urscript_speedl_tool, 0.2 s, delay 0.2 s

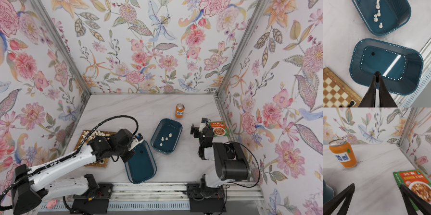R 267 793 490, 10 34 94, 100 -3 -9, 95. L -153 744 289, 34 90 27, 61 0 -79, 7. Camera 882, 1 77 63, 100 -1 0

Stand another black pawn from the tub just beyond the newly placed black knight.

speedl(in_tool([0.000, 0.000, 0.000, 0.00, 0.00, 0.00]), a=5) # right
rq_move(0) # right
speedl(in_tool([-0.100, -0.113, -0.010, 0.21, -0.02, -0.35]), a=5) # left
rq_move(245) # left
